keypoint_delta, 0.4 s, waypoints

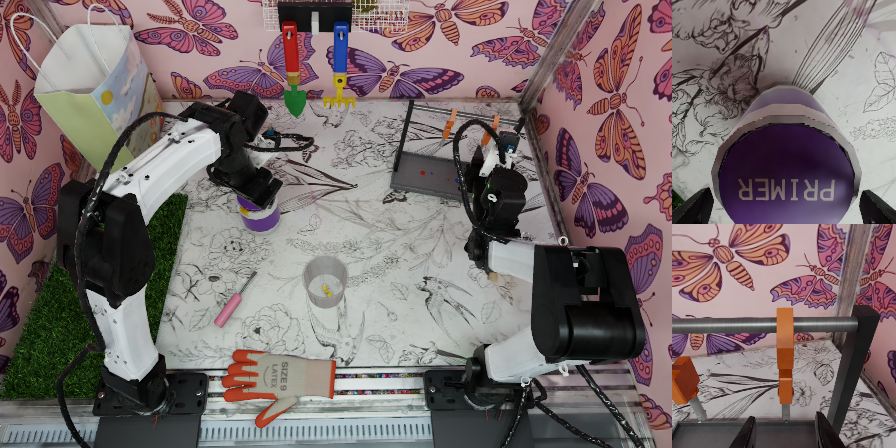R 320 668 529, 20 13 97, 98 0 -20, 34. L -163 732 465, 7 99 11, 86 0 -52, 87. Camera 849, 1 88 48, 100 -2 0

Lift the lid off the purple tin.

R501500500493500500503500500 L502502501502501498495500503
